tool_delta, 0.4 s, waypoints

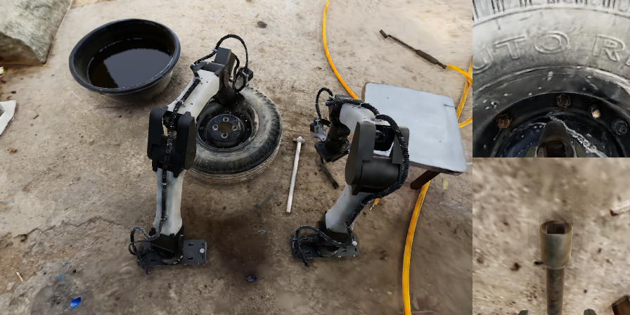R 304 820 464, 4 99 -10, 91 0 41, 34. L -9 746 643, 30 91 30, 72 -1 -70, 22. Camera 879, -1 86 50, 100 1 0

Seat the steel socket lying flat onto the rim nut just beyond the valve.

R499499506500499500499 L504503504500500500478
